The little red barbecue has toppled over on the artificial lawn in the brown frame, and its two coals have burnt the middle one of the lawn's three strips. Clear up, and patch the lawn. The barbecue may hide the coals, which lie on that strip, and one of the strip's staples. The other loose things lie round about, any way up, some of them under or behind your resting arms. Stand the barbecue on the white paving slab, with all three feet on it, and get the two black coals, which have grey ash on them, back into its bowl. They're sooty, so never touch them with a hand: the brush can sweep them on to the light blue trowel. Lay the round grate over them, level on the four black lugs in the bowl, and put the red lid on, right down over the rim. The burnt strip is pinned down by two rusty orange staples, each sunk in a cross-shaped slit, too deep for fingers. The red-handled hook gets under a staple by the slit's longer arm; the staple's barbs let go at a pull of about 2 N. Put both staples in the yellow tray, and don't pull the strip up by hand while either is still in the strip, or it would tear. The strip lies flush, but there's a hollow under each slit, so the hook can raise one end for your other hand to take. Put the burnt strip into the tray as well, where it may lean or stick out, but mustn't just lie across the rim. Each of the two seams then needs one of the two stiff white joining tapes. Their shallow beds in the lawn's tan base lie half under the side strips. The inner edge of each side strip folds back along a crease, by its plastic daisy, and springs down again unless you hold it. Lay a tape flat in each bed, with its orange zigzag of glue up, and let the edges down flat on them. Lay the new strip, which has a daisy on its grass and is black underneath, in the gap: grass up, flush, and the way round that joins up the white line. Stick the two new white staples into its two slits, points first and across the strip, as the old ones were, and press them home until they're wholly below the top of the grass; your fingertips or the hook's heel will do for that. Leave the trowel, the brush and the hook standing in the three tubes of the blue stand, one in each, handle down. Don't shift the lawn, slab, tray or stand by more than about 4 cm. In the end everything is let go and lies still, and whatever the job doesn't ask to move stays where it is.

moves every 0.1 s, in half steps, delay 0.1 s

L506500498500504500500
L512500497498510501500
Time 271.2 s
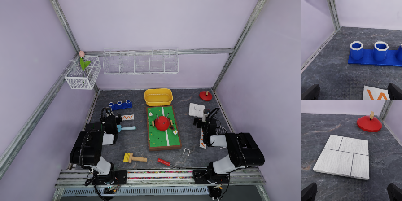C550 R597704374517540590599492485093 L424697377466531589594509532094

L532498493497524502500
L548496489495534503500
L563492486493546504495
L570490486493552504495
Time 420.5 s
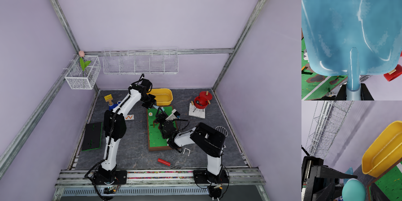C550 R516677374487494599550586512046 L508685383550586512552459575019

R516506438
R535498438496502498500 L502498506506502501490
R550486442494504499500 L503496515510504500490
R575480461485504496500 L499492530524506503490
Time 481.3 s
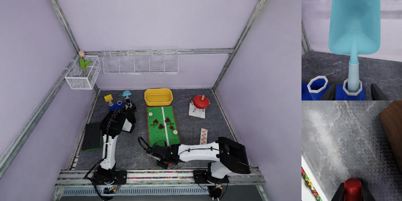C550 R513719300474596511539500592020 L452697408474502596597501526047

R495498503501500502481
R495498503
R495498503
R495498503
R495498503
R495498503
R495498503
R495498503
R495498503
R497498502
R497498502
R497498502
R496498501
R496498501
R504488499501500497490 L511502495498510497500
R514478495500500493490 L525502490497520495500
R504454492496500498490 L540500477493532493500
R489430491495500506490 L556494469492544491500
R469412497490502524490 L564484459489550488500
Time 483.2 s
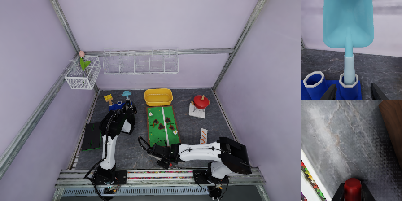C550 R515717300477597509539500592020 L455698405482505598598501518047

R461410503488506535490 L568482451488554486500
R471422510482510541490 L569486441487556487500
R475428512480512545490 L566490433485558486500
R476430518480514550490 L564494430484556487500
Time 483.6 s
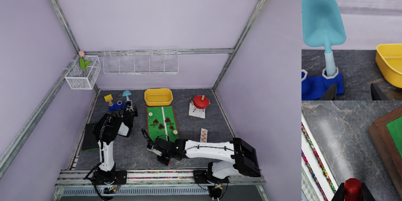C550 R511705302463593506542511590020 L464695397507510599600496494047

R481436518479514551490 L560492428484556487500
R482438517480512552490 L560490428484556487500
R479436519481510554490 L559490426484556487500
R479430522484506559490 L557492423481556486500
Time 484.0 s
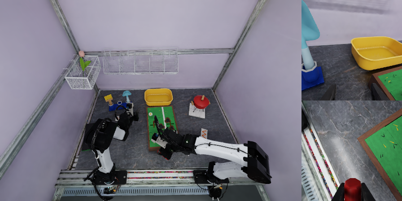C550 R511696307443582504547528584020 L472692387533515593594489469047

R477424523488504561490 L555492421481556486500
R478420525491502562490 L554492420481556486500
R478416525492500563490 L554492420481556486500
R482414527498498564490 L553492418482556488500
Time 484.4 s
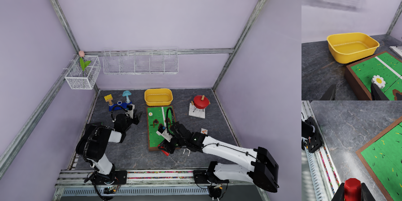C550 R511688313425566505544544578020 L479688376556516581582481447047

R486412529501498565490 L550490418482554488500
R490414528504496563490 L549488416484554487500
R493412529507494560490 L548486417484554487500
R494416526511492555490 L546486418484554487500
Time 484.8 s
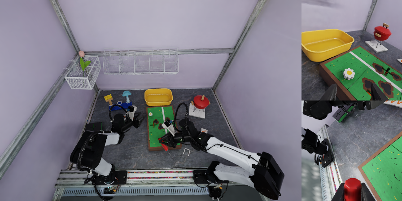C550 R512681320411545508535556575020 L486684366576516564565474429047

R496420522514490553490 L544484419482554488500
R498424518516488549490 L543480420484554487500
R500432517519488545490 L544474422485554486500
R498440516518486541490 L546468425488554486500
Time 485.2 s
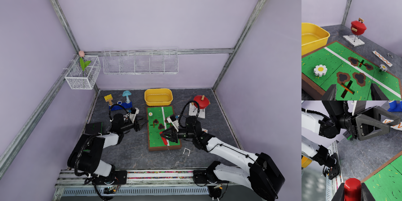C550 R514673326404524510523560577020 L492682355589515542545465418047

R499444513519486538490 L547462430491552487500
R501446512521484534490 L548460431491550487500
R502448511522484533490 L544462434492548488500
R502452511525484529490 L539468440492544488500
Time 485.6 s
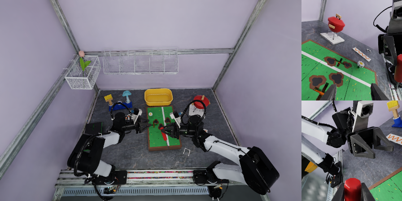C550 R514668331401509509512558581020 L499678346597510521523459412047

R504460509524486525490 L535472448493540490500
R503466501521488520490 L523480463496530493500
R502474503517490515490 L521486471497524495500
R500480507513492513490 L519490478495520496500
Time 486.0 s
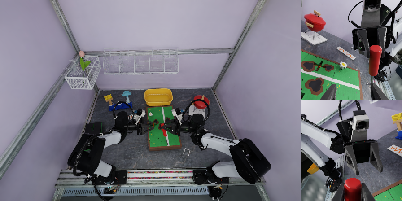C550 R515665334400499505504553585020 L503674339600506504506457410047

R501486512511494509490 L520494479495518496500
R500486514508494509490 L516494484496516498500
R497482514510496508490 L513494487496514498500
R496482515510496508490 L512494489499512498500
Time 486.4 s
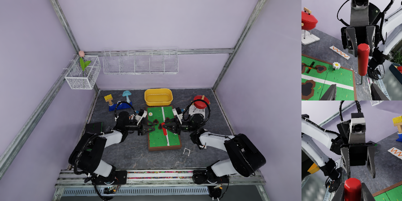C550 R516666337400496504501551586020 L505673337600505497500455411047

R496482512510496508490 L510498490496510498500
R496486512509498506490 L512500492497510499500
R495486511506498505490 L510500493497508499500
R496486508505498504490 L508500494497508499500
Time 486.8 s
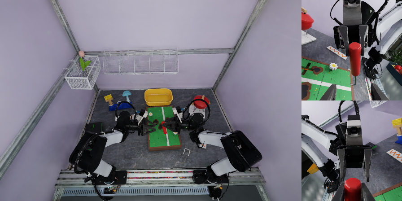C550 R516666339400495503500550586020 L506673335600504494497455411047

R495484506505498504490 L505500497497506499500
R495486503505498504490 L506500498497506499500
R495488503505498504490 L506500498
R495488503505498504490 L504500499
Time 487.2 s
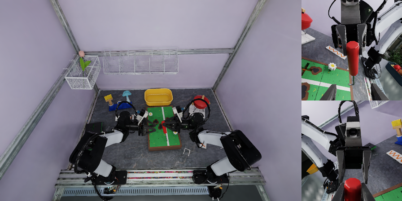C550 R516665339400494503500550587020 L507673335600504494496454411047

R495488503505498504490 L504500499
R495488503505498504490 L504500499
R497488502505498504490 L504498499
R497488502505498504490 L504498499
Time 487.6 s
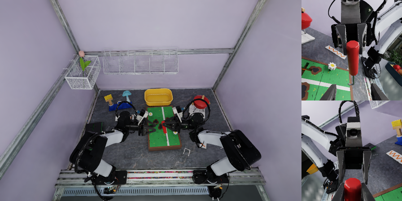C550 R516665339400494503500550587020 L507673335600504493496454411047

R495488503 L504498499
R494488502 L504498499
R494490502 L504498499
R494488502 L504498499
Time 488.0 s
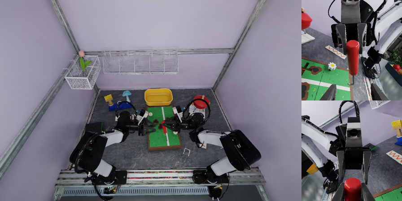C550 R516665339400494503500549587020 L507673335600504493496454411047

R494488502 L504498499
R494488502
R494488502
R494488502
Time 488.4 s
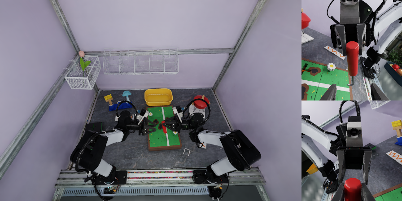C550 R516665339400494503500549587020 L507673335600504492494454411047

R496490501
R497494499
hold
hold
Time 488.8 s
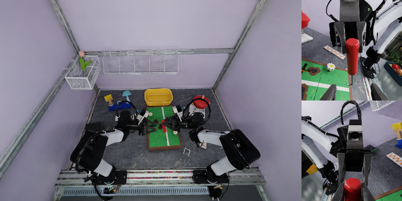C550 R516664340400493503499548588020 L507673335600504491494454412047

hold
hold
L512502497
L524502496
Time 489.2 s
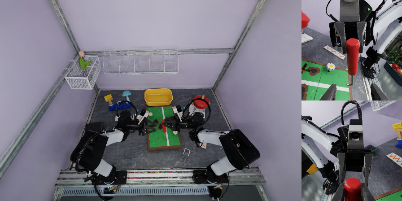C550 R516664340400492503499548588020 L507673335600504491494454412047

L541504496501498497500
L546502500501494497500
L536500507502490499500
L529496511503490498500
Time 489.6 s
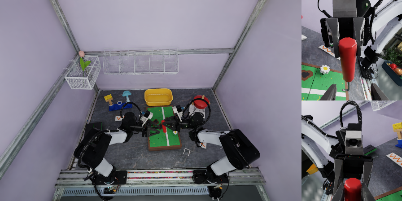C550 R516664340400492503499548588020 L514674332599504487490453412047

L525494515503490498500
L523498513503490498500
L520500511502492499500
L517498510502492499500
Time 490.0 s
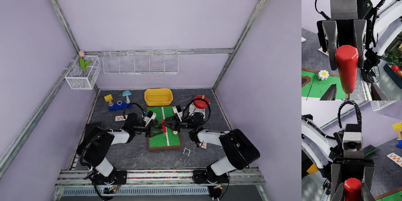C550 R516664340400492502499548588020 L518674332599503489491454412047

L518498512502492499500
L517498510500492500500
L514500510500492500500
L512500511500492500500
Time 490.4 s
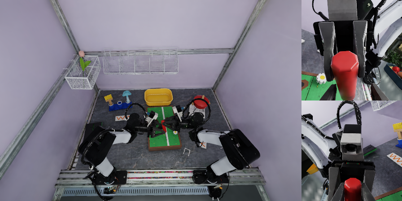C550 R516664340400492502499548588020 L521674332599502489491454412047

L510502510500494500500
L505500511500494500500
L502500511500494500500
L500500510500494500500
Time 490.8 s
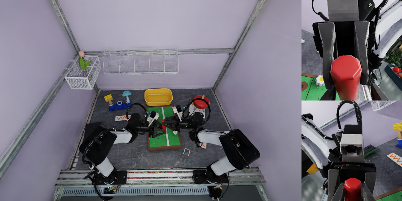C550 R516664340400492502499548588020 L522674332599503489491454412047

L501500509
L500500507
L500500507
L500500507
L500500507
L500500507
L500500507
L499500506
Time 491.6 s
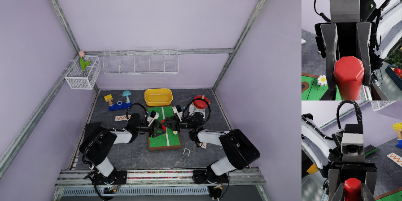C550 R516664340400492502498548588020 L522674332600503491493454412047

hold
hold
L498500501500500500460
L498500501500500500460
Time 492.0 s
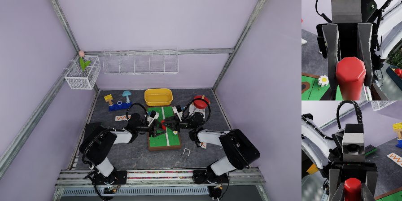C550 R516664340400492502498548588020 L522674333600503491493454411038

L498500501500500500471
L499498498502500499480
L499498498502500499480
L499498498502500499480
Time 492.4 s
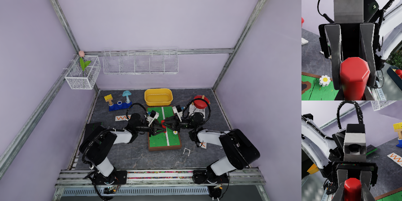C550 R516664340400492502498548588020 L522674333600503492494454412020

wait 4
R501500502499500498524
R501500502499500498524
R501500502500500500520
L499504498
L499506498
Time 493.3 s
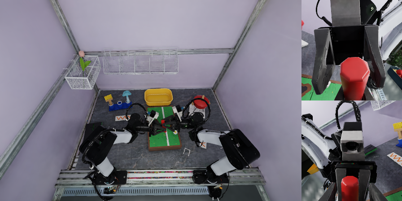C550 R515664340400493502498548588042 L522673333600502492494456411020

L499506498
R514500500 L499506498
R526502499 L499506498
R544504497 L499506498
R559510494 L499506498
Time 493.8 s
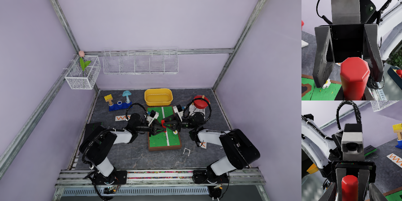C550 R517663340400492502498547588042 L522673333600502492494456411020

R565514489493500497500 L499510503496498505490
R566514487492500496500 L500512507496494505490
R560516493484508494500 L499518520496484508490
R557518502480516492500 L497520531497476509490
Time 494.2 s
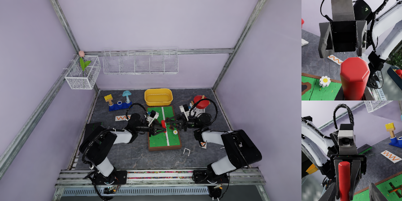C550 R527665343400493507502549587042 L522674334600503493495454411020

R557526512469522490500 L493520539497464514490
R558536521462528487500 L488516542500458514490
R560550527454532485500 L482504541504452517490
R562556531451534485500 L479498541506448515490
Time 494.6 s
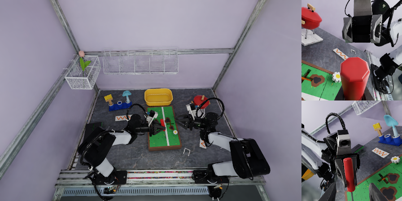C550 R537665346402498519515556581042 L521677339599509509512452413020

R564558534450534483500 L476496540508446516490
R565554536450534483500 L474498540507444517490
R561546533453532484500 L470500542507444517490
R561546529454530483500 L470498542507444517490
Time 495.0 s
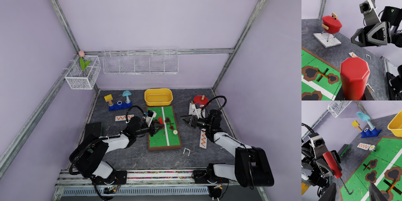C550 R547672353407511536533571563042 L519676343593514533536457417020

R556544522455526484500 L468498541507444517490
R554542519459522486500 L467498537507444517490
R545540513463518489500 L464498536507444514490
R540540509464514490500 L463496535507444514490
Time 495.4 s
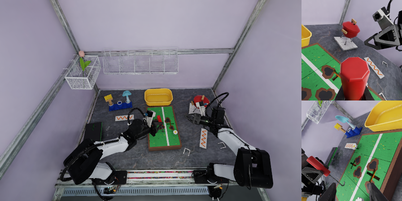C550 R556675358415525546546577544042 L517676346582519554557462427020

R531534503470512491500 L461496536507444514490
R527526504476510492500 L460490534507444514490
R518520498482506495500 L461484536507444514490
R513516498486504497500 L463476535508444512490
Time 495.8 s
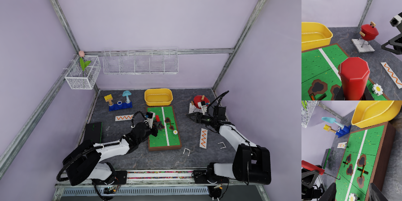C550 R561679361419534548552580530042 L513678349565524572576470442020

R508510494490502500500 L465468538510444510490
R504506495493500500500 L466470535510442510490
R504502495 L468482534506442513490
R502500496 L468492531505442514490
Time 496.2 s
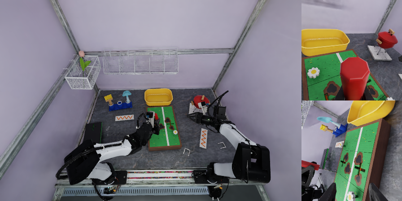C550 R562681361420537547553581525042 L511675353545524586589477460020

R502500496 L469494529505444514490
R502500496 L470492527505446514490
R502500496 L475490524503450512490
L481490522503454512490
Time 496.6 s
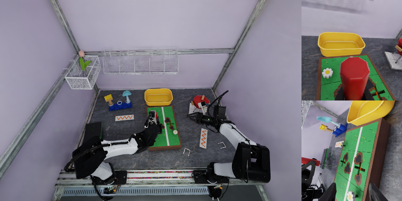C550 R562681361420538547553581525042 L509675356522524595597484481020

L485492520503460512490
L488494518502464511490
L494498516502472511490
L503500515501480509490
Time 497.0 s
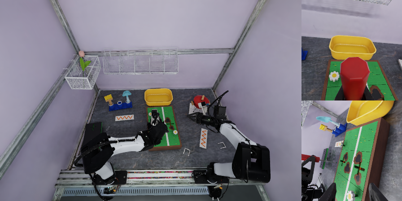C550 R562681360420538547553581525042 L509674359505523597599488498020

L502508511500486507490
L502512506498490508490
L501514504498492508490
L502512503498494508490
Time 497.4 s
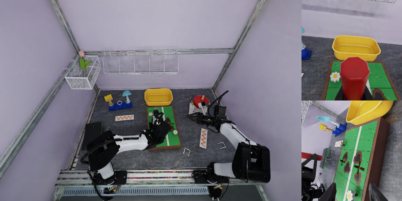C550 R562681360420538547553581524042 L509676361500523597600490503020

L502506503499494506490
L501506504499494506490
L501506504499494506490
L499504503499496506490
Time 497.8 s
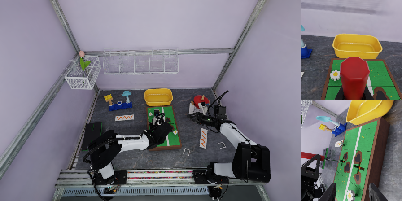C550 R562681360420538547553581524042 L510678361499524597600492503020

L499502503499496506490
L499498503501496504490
L499498503501496504490
L499498503501496504490
L499498503501496504490
L499498503501496504490
hold
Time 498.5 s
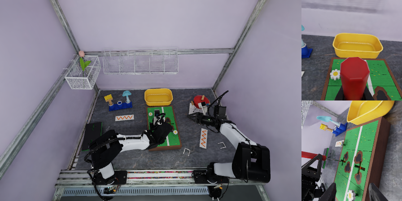C550 R562681360420538546553581525042 L510679361498524597600493504020

hold
hold
hold
hold
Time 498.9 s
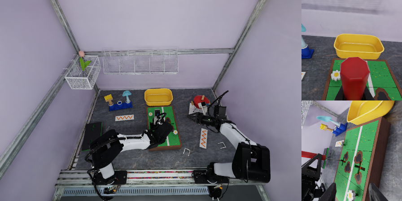C550 R562681360420538546553581525042 L510678361496524597600494505020

hold
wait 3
L503506501498500501490
L503514501498500504490
L503520501
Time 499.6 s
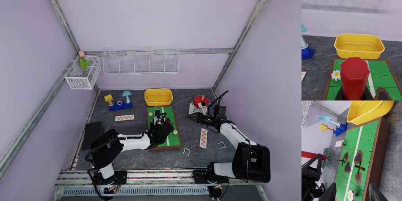C550 R562681360420538546553581525042 L510679361496524597600495505020

L500524500496500505490
L500522500
L500520500498500504490
L500520500
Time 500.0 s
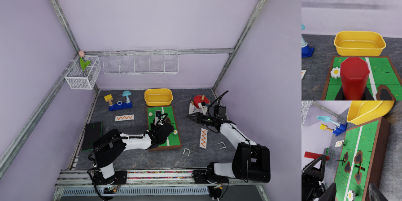C550 R562681360420538546553581525042 L510682362495526597600498505020

L500520500499500503490
L498520501
L497518499
L497520499
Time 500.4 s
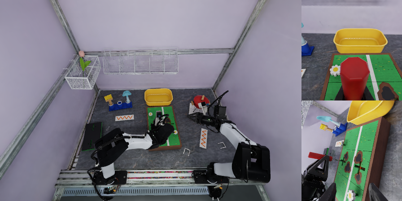C550 R562681360420538546553581525042 L511685362495526596600501505020

L496522498
L495526496
L495530496
L496530498
